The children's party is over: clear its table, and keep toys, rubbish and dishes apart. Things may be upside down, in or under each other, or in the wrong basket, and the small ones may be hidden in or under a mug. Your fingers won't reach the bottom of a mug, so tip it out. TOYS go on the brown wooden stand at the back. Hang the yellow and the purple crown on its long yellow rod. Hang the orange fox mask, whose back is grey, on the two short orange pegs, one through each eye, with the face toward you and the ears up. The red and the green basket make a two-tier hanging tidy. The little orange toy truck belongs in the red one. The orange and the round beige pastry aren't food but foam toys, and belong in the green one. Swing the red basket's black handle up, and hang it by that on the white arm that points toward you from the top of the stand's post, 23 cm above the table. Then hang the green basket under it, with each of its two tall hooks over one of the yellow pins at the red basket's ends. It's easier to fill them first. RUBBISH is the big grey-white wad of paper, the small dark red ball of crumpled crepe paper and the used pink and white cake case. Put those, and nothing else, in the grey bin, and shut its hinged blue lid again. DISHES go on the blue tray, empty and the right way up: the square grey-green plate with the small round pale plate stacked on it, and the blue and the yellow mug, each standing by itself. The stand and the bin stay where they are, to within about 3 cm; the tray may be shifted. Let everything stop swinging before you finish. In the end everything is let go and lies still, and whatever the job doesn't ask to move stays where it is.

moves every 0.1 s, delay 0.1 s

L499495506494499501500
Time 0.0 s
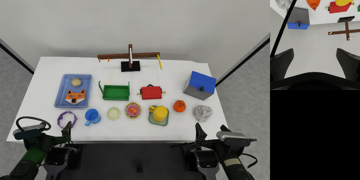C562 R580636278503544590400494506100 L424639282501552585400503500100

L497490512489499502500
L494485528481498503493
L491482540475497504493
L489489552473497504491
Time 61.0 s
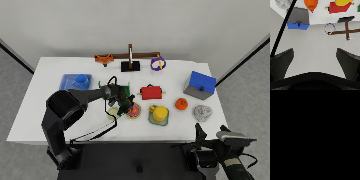C562 R580636278502544590400494506100 L497696312524596487443504418025

L490510492497497503500
L494506494497498502500
L495505494497498502500
L495505493497498502500
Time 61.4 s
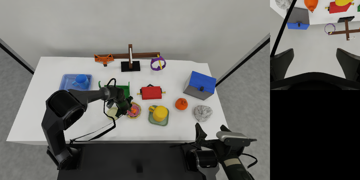C562 R580636278502544590400494506100 L494698311523597488444503417025

L495505493497498501500
L496504494497499501500
L497503496
L499501498
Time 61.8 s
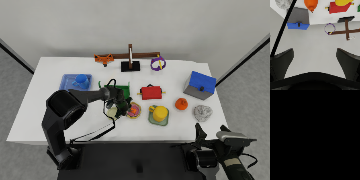C562 R580636278502544590400494506100 L493699310522597487445501417025

hold
hold
L502512498
L504525496
L505528495
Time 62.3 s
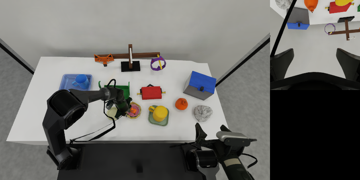C562 R580636278502544590400494506100 L493701309521597485446499416025

L507525497
L507514498501501500475
L505506499501501500475
L504501500501501499489
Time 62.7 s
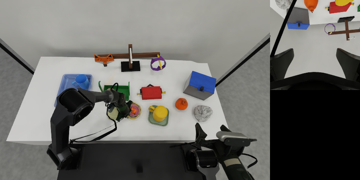C562 R580636278502544590400494506100 L494709308521597485446499416003

L504500501
L503500500
L502500499
L502491499
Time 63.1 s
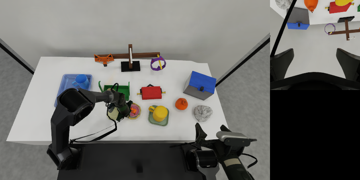C562 R580636278502544590400494506100 L494709308521597485446499416003

L502482500
L501474500
L500469500
L500477501
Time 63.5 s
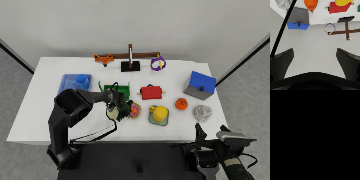C562 R580636278502544590400494506100 L495705308522596486446500416003

L501485501
L502491502
L502493502
L502493503
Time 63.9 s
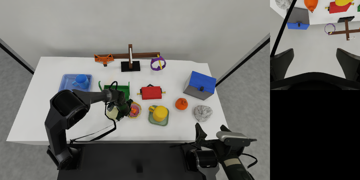C562 R580636278502544590400494506100 L494702308521597485446499416003

L502493503
L501494502
L500496501
hold
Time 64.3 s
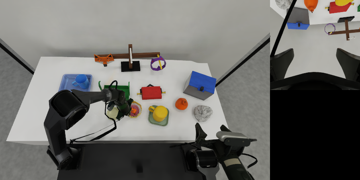C562 R580636278502544590400494506100 L495701308522597486446500416003

hold
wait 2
L508490505501503500499
L515480511502506499499
L523469519504510499499
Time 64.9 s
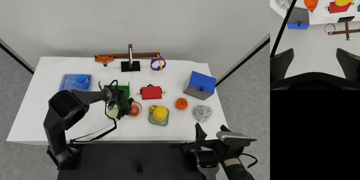C562 R580636278502544590400494506100 L496699309522597486444501417002

L526462523506512500499
L523464534512515505499
L518470543516516510499
L511481553522516514499
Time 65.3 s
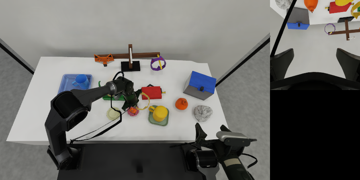C562 R580636278502544590400494506100 L506685320521598493433509427002

L507487559527514516499
L509491561532514516499
L512491562535515515499
L521489556536519513499
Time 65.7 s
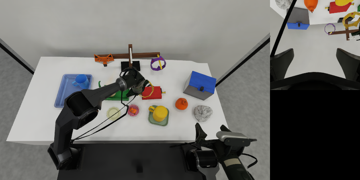C562 R580636278502544590400494506100 L510680339505597522419517444003

L530486552538522511499
L541484541537527510499
L548482531536530509499
L547484524530529509499
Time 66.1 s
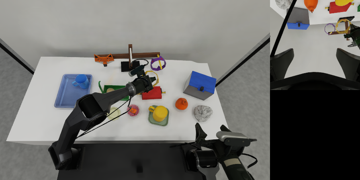C562 R580636278502544590400494506100 L518676355503581558405521476003

L544487521526527509499
L532494529519521508499
L524498538514516507499
L513502547509510504499
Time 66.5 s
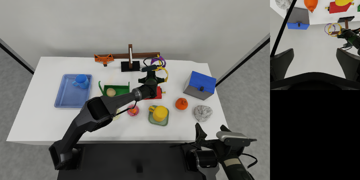C562 R580636278502544590400494506100 L531672363515564575401514507003

L503505552505506503499
L498513545502504501499
L498520536
L501524520
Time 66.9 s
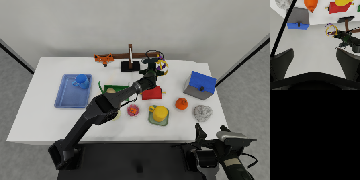C562 R580636278502544590400494506100 L532674379517560578401510513003

L505524510
L506515504
L505507502
L504501503501502499527
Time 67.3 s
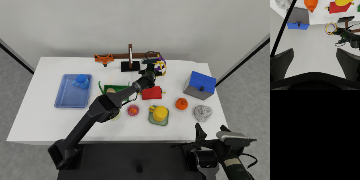C562 R580636278502544590400494506100 L532681382517561577402510514003

L503500503501501499527
L503500502501501499518
L502503501
L501504501
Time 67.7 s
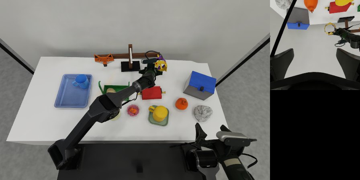C562 R580636278502544590400494506100 L532680382518560578402511515028

L501503501
L500502501
hold
hold
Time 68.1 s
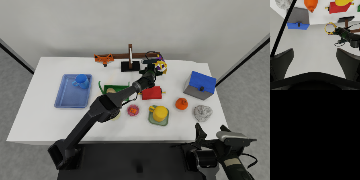C562 R580636278502544590400494506100 L533681382519560577402511515028

hold
hold
hold
hold
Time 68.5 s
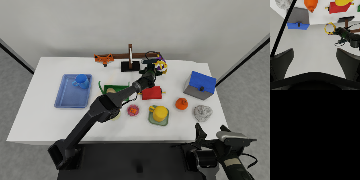C562 R580636278502544590400494506100 L533681383519560577402511515028

hold
hold
hold
hold
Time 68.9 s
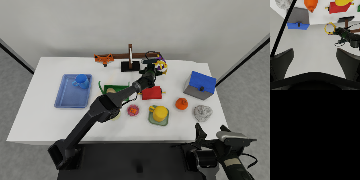C562 R580636278502544590400494506100 L533681383519560577402511515028

hold
hold
hold
hold
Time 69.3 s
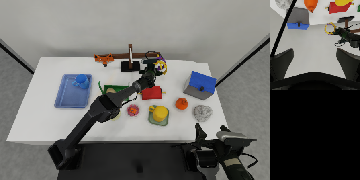C562 R580636278502544590400494506100 L533681383519560578402511515028

hold
hold
hold
hold
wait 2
